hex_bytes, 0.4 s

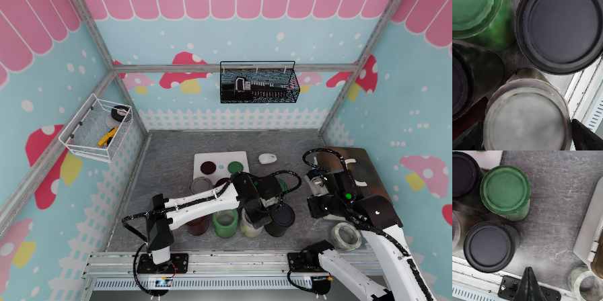R 300 638 273, -14 88 46, 95 0 30, 0. L 115 708 263, 26 96 11, 38 0 -93, 88. Camera 878, 0 78 63, 100 0 0

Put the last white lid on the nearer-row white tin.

800800800800800800FFF7F580186B8017B780122D
